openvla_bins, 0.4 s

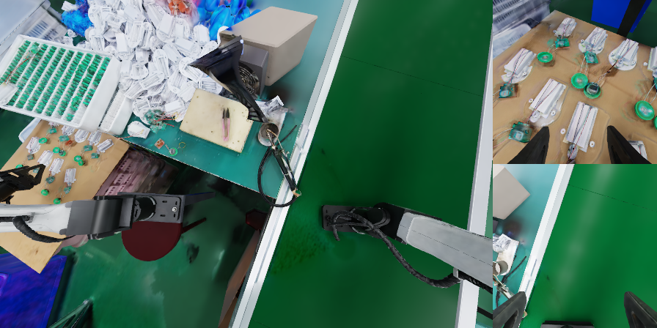R 366 -160 156, 2 -29 96, 100 5 0, 94. L -837 15 541, -7 -68 73, 99 -11 -1, 56. Camera 442, -2 -17 -99

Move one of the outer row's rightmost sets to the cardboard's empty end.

128 128 128 128 128 128 255 128 124 140 128 129 128 151
